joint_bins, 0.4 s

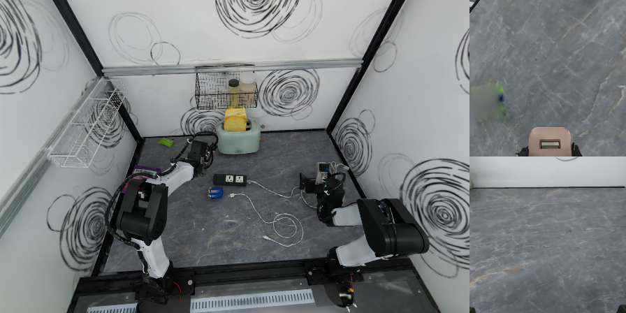R joints -3 87 15 56 -2 1, 372 -320 96, 96 -3 -28, -3 -100 -1, 92. L joints -18 107 72 -16 -14 28, 470 192 100, 66 4 -75, -49 -74 -47, 26. Camera -95 62 827, 63 -4 -77, -7 -100 0

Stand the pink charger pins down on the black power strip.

128 128 128 128 128 128 255 102 126 112 156 100 84 0
